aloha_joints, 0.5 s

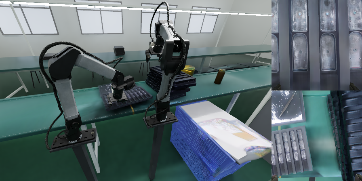R joints -14 77 99 -85 -7 -12, 274 -299 308, 46 1 -89, -1 -100 -2, 93. L joints -69 94 59 -51 -25 -76, 170 3 66, 42 9 -90, 15 -99 -3, 78. Camera -446 49 509, 83 -25 -50, -28 -96 0
[-1.207, 1.640, 1.033, -0.887, -0.435, -1.333, 0.83, -0.243, 1.352, 1.725, -1.478, -0.122, -0.206, 1.00]

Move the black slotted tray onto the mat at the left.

[-1.065, 1.419, 0.825, -0.847, -0.420, -1.187, 0.76, -0.243, 1.352, 1.725, -1.478, -0.122, -0.206, 1.00]
